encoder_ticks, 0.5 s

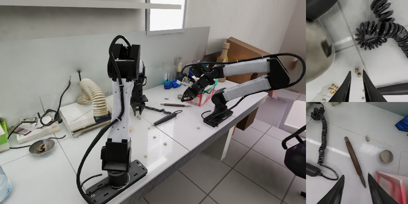R joints 17 35 17 -34 1 -5, 196 -250 67, 60 18 -78, 36 -93 6, 49. L joints -45 124 92 -58 0 -24, 288 22 26, 0 -1 -100, -36 -93 0, 24. Camera -350 476 519, 66 -58 -48, -65 -76 2
2244,2451,2243,1665,2054,1996,49,1536,3457,3097,1383,2054,1775,24

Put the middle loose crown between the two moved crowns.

2244,2451,2243,1665,2054,1996,48,1535,3470,3089,1396,2054,1779,24
